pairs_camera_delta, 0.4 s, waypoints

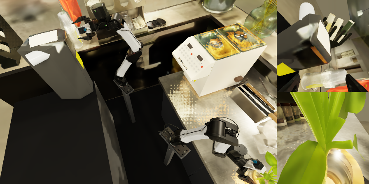R 635 459 808, 64 66 -38, -77 56 -32, 84. L -358 -358 897, -97 17 20, -24 -85 -46, 81. Camera 1058, -8 -56 -82

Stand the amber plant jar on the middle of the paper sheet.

R: position x=+3 y=+0 z=-3 rotation rx=-0.3 ry=+0.4 rz=-0.2 grip=-41 | L: position x=+28 y=-30 z=-17 rotation rx=-12.2 ry=-1.7 rz=+11.0 grip=+13
